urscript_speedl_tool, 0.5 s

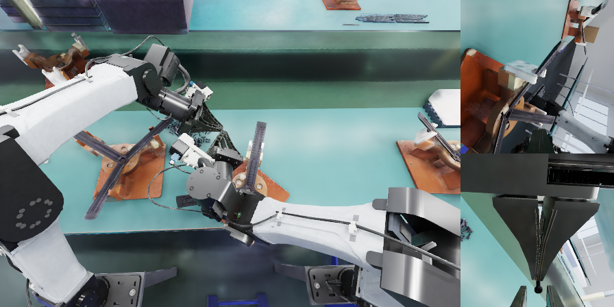R -12 403 263, 3 9 100, 47 -88 7, 18. L -23 400 290, 86 48 -15, 50 -86 8, 2. Camera 586, 2 88 47, 100 -2 0

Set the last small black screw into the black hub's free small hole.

speedl(in_tool([0.001, -0.001, 0.000, 0.01, 0.00, 0.00]), a=5) # right
rq_move(255) # right
speedl(in_tool([0.000, -0.001, 0.001, 0.00, 0.00, 0.00]), a=5) # left
rq_move(255) # left
